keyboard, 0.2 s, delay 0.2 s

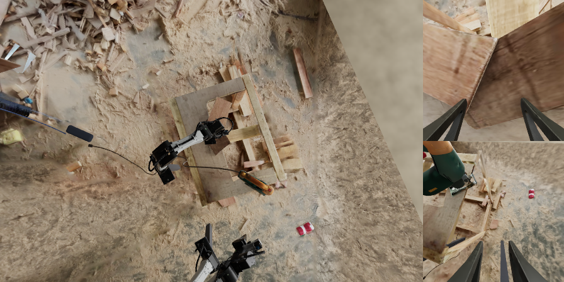R 194 1261 -387, 46 80 38, 53 10 -84, 40. L -1 1399 214, 13 98 15, 7 14 -99, 85. Camera 2164, 0 99 12, 100 0 0

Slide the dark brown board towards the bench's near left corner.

L> w2 z6
